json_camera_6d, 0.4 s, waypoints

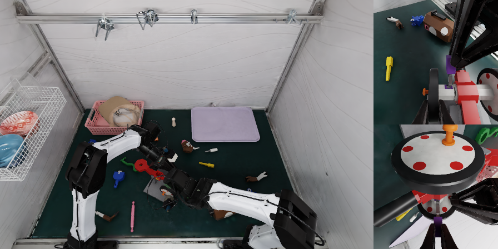R -21 221 816, -21 -4 98, -73 -65 -18, 10. L -60 194 870, 74 64 19, -45 69 -57, 12. Camera 900, 0 -65 -76
{"right": {"position": [-0.021, 0.221, 0.816], "rotation": [-0.646, 0.755, -0.110, -0.733, -0.655, -0.184], "gripper": 0.010}, "left": {"position": [-0.060, 0.194, 0.870], "rotation": [0.495, -0.338, -0.800, -0.447, 0.690, -0.569], "gripper": 0.012}}

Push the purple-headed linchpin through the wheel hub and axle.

{"right": {"position": [-0.022, 0.220, 0.815], "rotation": [-0.648, 0.754, -0.111, -0.732, -0.656, -0.186], "gripper": 0.000}, "left": {"position": [-0.061, 0.196, 0.868], "rotation": [0.506, -0.330, -0.797, -0.453, 0.684, -0.571], "gripper": 0.000}}
